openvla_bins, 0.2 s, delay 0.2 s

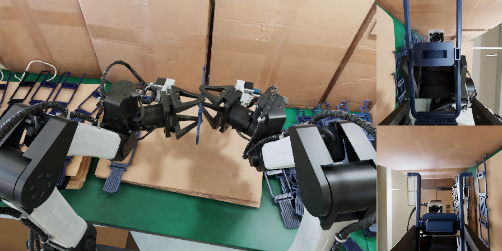R 38 -72 734, -80 -49 36, -3 62 78, 55. L 25 -38 698, 97 -16 17, 4 -61 -79, 76. Camera 728, 0 -60 -80

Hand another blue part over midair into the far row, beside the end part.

128 128 128 128 128 128 119 128 128 128 128 128 128 208
